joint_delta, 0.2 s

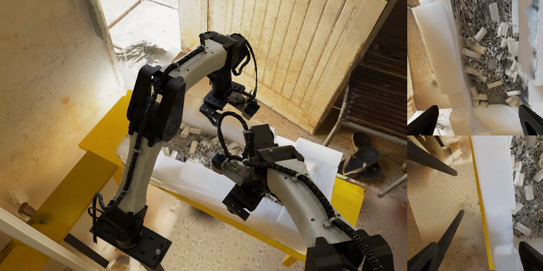R joints 38 87 59 -53 -10 -42, 209 -9 258, 1 24 -97, 99 -15 -3, 93. L joints -6 126 112 -75 7 92, 426 147 264, 0 -13 -99, -99 13 -2, 93. Camera -98 -62 982, 49 26 -83, 47 -88 0

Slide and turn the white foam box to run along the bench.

R518536493532531453501 L522514474520467473501
